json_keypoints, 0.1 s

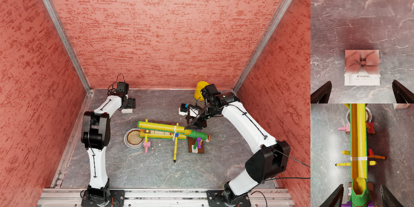R 301 -111 220, 6 57 -82, 99 -11 0, 53. L 524 249 81, 50 2 -87, 5 -100 0, 94. Camera -116 61 883, 63 -1 -77, 0 -100 1
{"right": {"points": [294.0, -179.2, 317.9, 264.9, -106.9, 219.6, 337.7, -114.6, 219.6]}, "left": {"points": [464.1, 246.5, 184.7, 526.2, 192.3, 80.6, 521.1, 306.0, 80.5]}}

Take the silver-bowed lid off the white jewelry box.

{"right": {"points": [285.6, -191.7, 330.4, 255.6, -119.3, 232.4, 329.0, -125.6, 232.9]}, "left": {"points": [463.9, 246.6, 184.6, 526.2, 192.0, 80.6, 521.0, 306.3, 80.4]}}
